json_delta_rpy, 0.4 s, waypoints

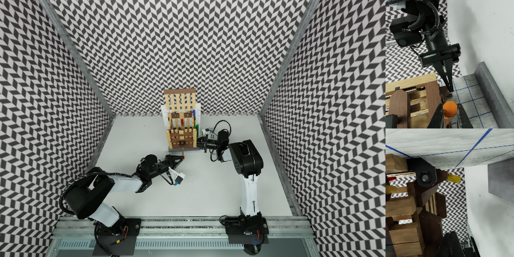R 417 -51 118, 21 98 -5, -9 -3 -100, 0. L 296 7 135, 54 -81 -21, 0 25 -97, 12. Camera -113 -59 887, 63 1 -77, 0 -100 -1

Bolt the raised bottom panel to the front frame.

{"right": {"rotation": {"roll": 0.0, "pitch": 0.1, "yaw": 0.0}}, "left": {"position": {"x": 1.1, "y": -1.1, "z": 3.3}, "rotation": {"roll": 0.1, "pitch": -0.6, "yaw": 0.2}, "grip": 0.00}}
